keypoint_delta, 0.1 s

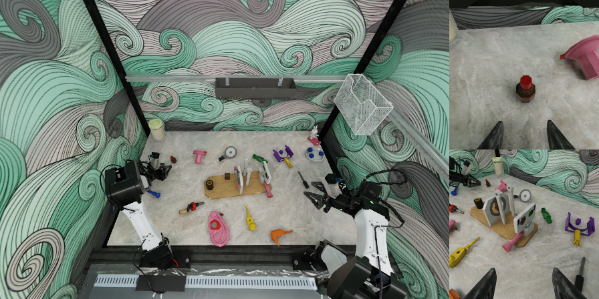R 346 667 357, -65 35 67, 71 0 70, 59. L -323 831 586, 41 41 81, 91 -13 -40, 49. Camera 861, 0 76 65, 100 0 0

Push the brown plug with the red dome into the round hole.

R500500500497500497503500503 L500493501505499497498498502
